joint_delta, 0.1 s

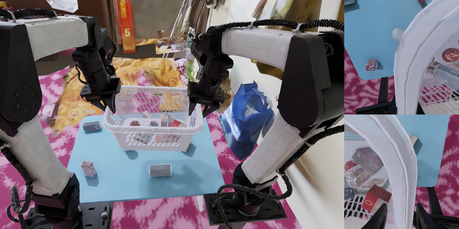R joints 17 84 69 -71 -10 23, 241 -128 241, 0 18 -98, -10 -98 -18, 40. L joints -13 91 77 -75 10 -9, 265 137 245, -3 -17 -99, -8 -98 17, 15. Camera -219 15 670, 72 -10 -68, -10 -99 4

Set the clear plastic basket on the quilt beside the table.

R499504501497499495460 L501500501501500501485
